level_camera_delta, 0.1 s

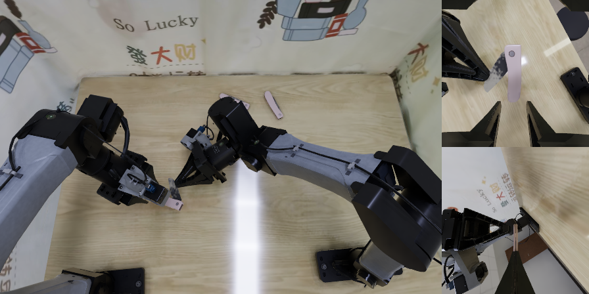R -91 578 99, -83 26 -50, 43 86 -27, 1. L -160 577 78, 42 87 -25, -44 -5 -90, 43. Camera 705, 0 95 30, 100 0 0

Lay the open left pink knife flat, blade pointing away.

R500500500500500500499 L504503498499500501501
